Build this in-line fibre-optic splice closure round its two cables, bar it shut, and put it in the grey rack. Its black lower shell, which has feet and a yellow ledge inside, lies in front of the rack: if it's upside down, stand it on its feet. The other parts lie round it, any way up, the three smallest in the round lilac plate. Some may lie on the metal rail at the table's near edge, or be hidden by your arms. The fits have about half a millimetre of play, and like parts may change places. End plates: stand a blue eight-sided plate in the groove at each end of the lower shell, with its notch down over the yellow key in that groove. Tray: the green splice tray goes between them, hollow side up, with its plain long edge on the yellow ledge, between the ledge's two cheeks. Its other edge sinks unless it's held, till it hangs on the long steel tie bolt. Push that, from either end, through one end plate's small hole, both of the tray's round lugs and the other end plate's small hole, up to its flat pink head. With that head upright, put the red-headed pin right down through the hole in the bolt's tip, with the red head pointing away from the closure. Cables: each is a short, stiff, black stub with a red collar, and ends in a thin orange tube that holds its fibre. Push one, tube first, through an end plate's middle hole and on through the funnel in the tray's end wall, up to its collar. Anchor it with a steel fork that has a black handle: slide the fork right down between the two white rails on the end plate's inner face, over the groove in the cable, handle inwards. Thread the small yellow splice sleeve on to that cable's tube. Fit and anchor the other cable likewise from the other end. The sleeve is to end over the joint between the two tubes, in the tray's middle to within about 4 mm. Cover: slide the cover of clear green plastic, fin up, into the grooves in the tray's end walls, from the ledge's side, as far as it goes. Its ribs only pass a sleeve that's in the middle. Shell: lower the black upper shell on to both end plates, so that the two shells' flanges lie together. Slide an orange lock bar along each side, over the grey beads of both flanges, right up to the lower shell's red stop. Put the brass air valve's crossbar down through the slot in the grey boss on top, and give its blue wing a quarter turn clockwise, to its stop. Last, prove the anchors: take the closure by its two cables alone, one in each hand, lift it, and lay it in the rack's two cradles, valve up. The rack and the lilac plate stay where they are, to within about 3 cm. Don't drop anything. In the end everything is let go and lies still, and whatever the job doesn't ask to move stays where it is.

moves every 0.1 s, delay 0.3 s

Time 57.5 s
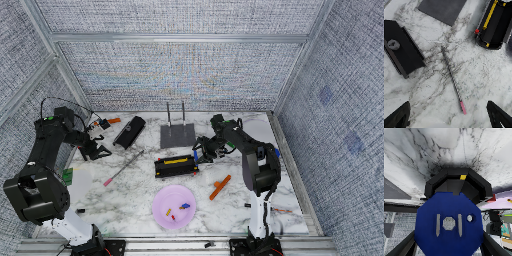C550 R504703373433573489517501401075 L408678371546583532558500418094

R499488490499499503490
R500488490498500503490
R500487490498500503490
R500488491
R500488492
R500488492
R500488493
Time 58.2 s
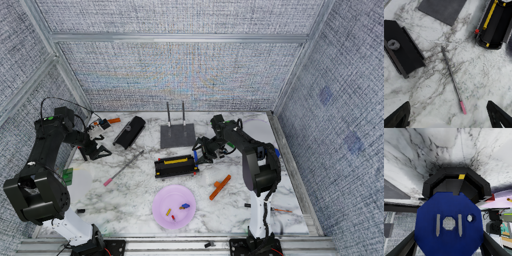C550 R503703372432572489517501401075 L408678371546583532558500418094

R500488493
R500489494
R501492494
R501493494
